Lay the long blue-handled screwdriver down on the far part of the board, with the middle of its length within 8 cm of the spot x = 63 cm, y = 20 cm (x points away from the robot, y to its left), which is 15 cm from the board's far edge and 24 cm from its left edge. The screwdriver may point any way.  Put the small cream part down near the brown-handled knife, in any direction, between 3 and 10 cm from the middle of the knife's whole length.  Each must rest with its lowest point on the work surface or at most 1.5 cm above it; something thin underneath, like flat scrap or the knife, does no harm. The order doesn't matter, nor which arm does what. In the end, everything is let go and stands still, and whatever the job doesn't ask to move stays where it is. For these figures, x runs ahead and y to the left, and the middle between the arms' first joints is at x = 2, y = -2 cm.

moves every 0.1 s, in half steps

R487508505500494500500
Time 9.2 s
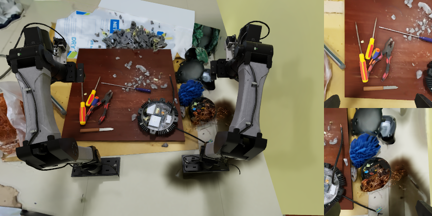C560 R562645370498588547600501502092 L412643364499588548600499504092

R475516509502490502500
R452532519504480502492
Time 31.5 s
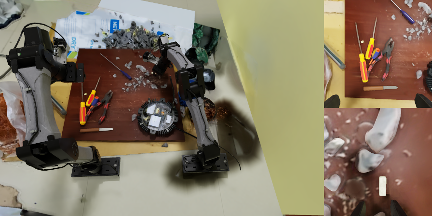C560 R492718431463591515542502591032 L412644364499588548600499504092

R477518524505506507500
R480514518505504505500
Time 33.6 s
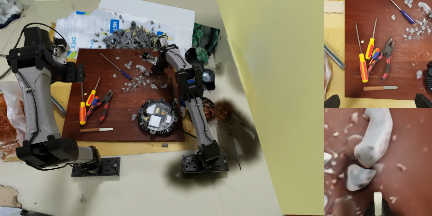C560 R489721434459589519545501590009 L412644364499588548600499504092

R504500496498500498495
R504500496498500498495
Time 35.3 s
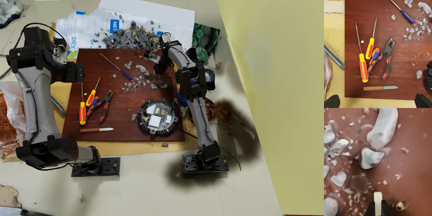C560 R493713430461591516545504589008 L412644364499588548600499504092

R507462513510500501500
R503480510
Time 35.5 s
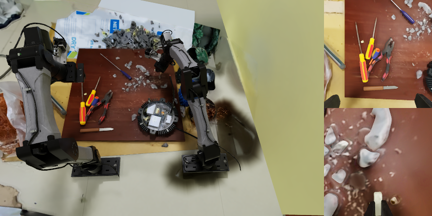C560 R494710431461590518545502589008 L412644364499588548600499504092

R499492506
hold
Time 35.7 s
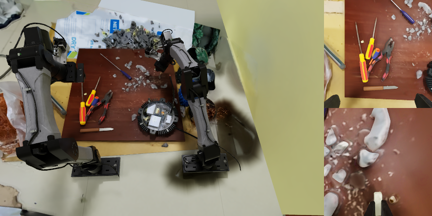C560 R494710431461590519545501589008 L412644364499588548600499504092

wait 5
R487502486
R477504471
R462504449
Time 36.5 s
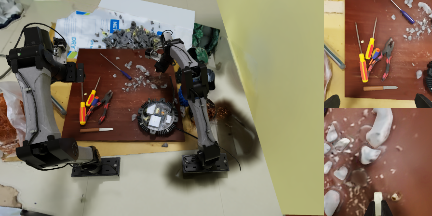C560 R495711428462591517545502589008 L412644364499588548600499504092

R443496439
R431490440505500505500
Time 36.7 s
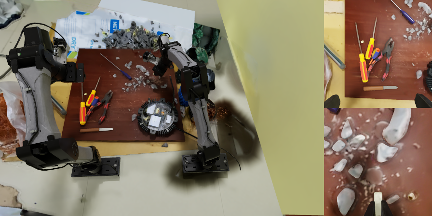C560 R491711422463592515543503590008 L412644364499588548600499504092

R426490443507502505500
R434494446507506505500
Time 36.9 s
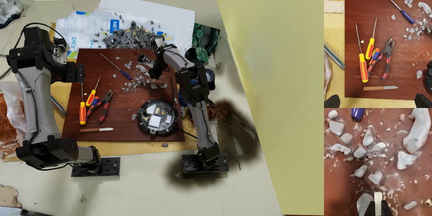C560 R485710416462591515542502591008 L412644364499588548600499504092

R438500444505508505500
R452502462505508505500
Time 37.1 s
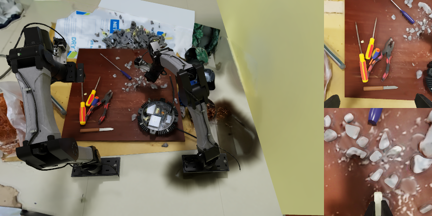C560 R481710411462591515542502591008 L412644364499588548600499504092

R450500460505508505500
R449500456505508505500
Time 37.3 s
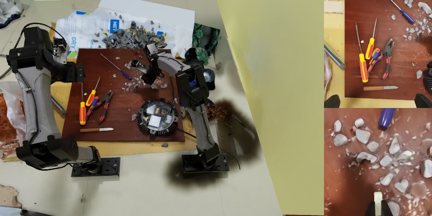C560 R478710408462591516542502591008 L412644364499588548600499504092

R442500441504508504500
R449498454504506504500
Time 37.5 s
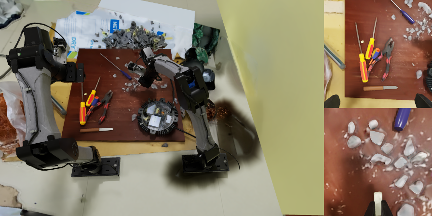C560 R474710402462591516542502591008 L412644364499588548600499504092

R449498454504506504500
R451500452504508504500
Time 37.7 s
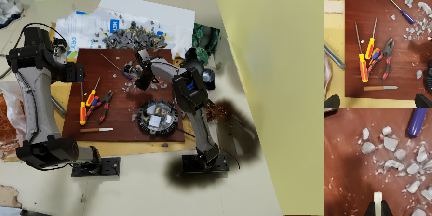C560 R470709399462591516542502591008 L412644364499588548600499504092

R449504440504508502500
R453502450504506504500
